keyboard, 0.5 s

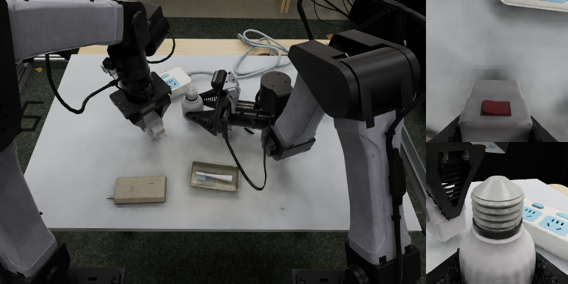R -38 514 439, -96 10 25, 25 -1 97, 49. L -132 506 395, 3 100 1, 78 -3 63, 41. Camera 567, 1 83 56, 100 -1 0

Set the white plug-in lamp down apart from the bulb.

R> f4 x43 L> f3 x41
